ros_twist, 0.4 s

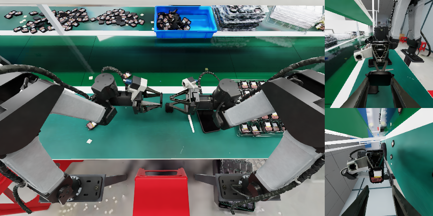R 290 -45 119, 4 100 -3, -7 -3 -100, 47. L 294 8 127, -1 -100 -5, -100 1 4, 44. Camera 57 -2 562, 42 -1 -91, 0 -100 1

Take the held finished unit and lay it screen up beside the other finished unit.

right_twist: {linear: {x: -0.024, y: -0.126, z: -0.004}, angular: {x: -0.36, y: -0.21, z: -0.53}}
right_gripper: {position: 0.048}
left_twist: {linear: {x: 0.007, y: 0.007, z: -0.035}, angular: {x: 0.59, y: -0.01, z: 0.00}}
left_gripper: {position: 0.000}
